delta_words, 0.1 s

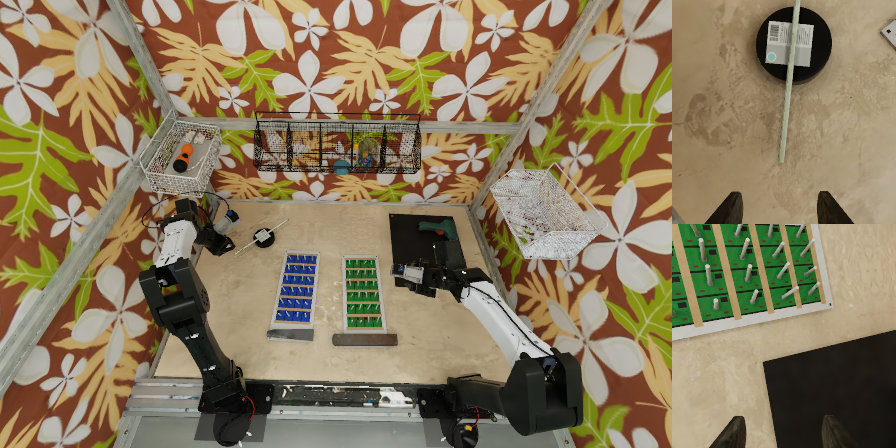R 240 774 402, -38 81 44, 21 -39 90, 45. L -375 796 544, 26 88 40, 75 7 -66, 45. Camera 909, 1 78 62, 100 -1 0

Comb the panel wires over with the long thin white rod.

R left 8 down 9 near 5 tipnear 5 ccw 7 tipright 5 close 1 L left 3 down 18 near 5 tipnear 8 cw 4 tipleft 2 close 1
